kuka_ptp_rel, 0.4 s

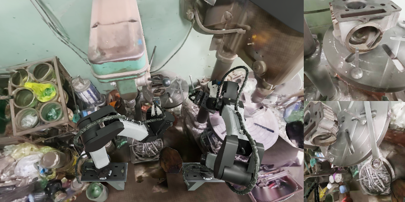R joints -15 68 44 -31 -39 13, 305 -212 99, 59 49 -64, -4 -77 -63, 93. L joints -60 98 38 22 -55 -32, 300 -9 40, 93 1 -36, 1 -100 -2, 51. Camera -184 -11 817, 56 3 -83, 1 -100 -3

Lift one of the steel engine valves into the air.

R: PTP_REL {A1 0.00, A2 0.02, A3 0.00, A4 0.02, A5 -0.09, A6 0.00}
L: PTP_REL {A1 7.04, A2 7.86, A3 3.68, A4 8.46, A5 5.73, A6 6.01}
L: GRIP(50.1)
